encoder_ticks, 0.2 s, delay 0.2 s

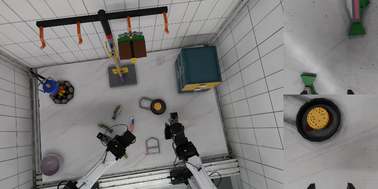R joints 14 69 36 -22 2 15, 298 -236 92, 56 11 -82, 2 -99 -12, 37. L joints -50 108 75 -60 -12 -102, 235 75 61, 12 16 -98, 78 -63 -1, 41. Camera 283 -74 1164, 19 -3 -98, -14 -99 0
2207,2836,2460,1801,2068,2216,37,1481,3271,2900,1360,1917,887,41

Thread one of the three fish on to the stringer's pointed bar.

2423,2956,2636,1371,2052,2442,24,1554,3381,3028,1304,1732,890,43
